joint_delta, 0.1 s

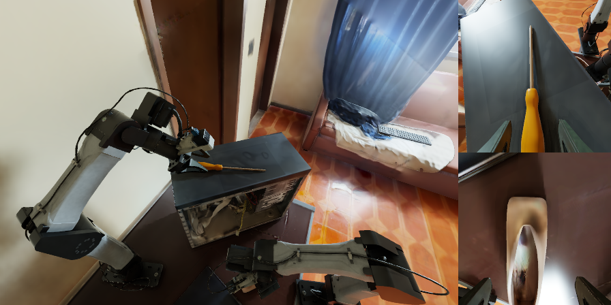R joints 85 93 58 -59 5 -36, 37 -100 59, 8 -8 -99, 85 52 2, 83. L joints -31 88 118 -82 36 49, 227 103 405, 14 -76 -63, -98 -3 -18, 47. Camera -103 10 804, 69 5 -72, 10 -99 3

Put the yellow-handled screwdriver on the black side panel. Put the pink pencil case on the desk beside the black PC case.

R491512453538500510499 L490515487503475478499
